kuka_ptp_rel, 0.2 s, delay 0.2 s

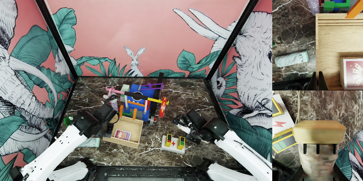R joints 39 56 56 -75 23 -26, 182 -245 180, 43 -17 -89, 77 -45 45, 41. L joints -42 59 64 -78 -12 -24, 176 211 201, 34 -1 -94, -21 -98 -7, 3. Camera -122 55 888, 63 0 -77, 0 -100 1

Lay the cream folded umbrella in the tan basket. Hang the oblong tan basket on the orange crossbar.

R: GRIP(0.0)
L: PTP_REL {A1 0.55, A2 1.62, A3 0.49, A4 1.09, A5 0.46, A6 0.77}
L: GRIP(0.0)
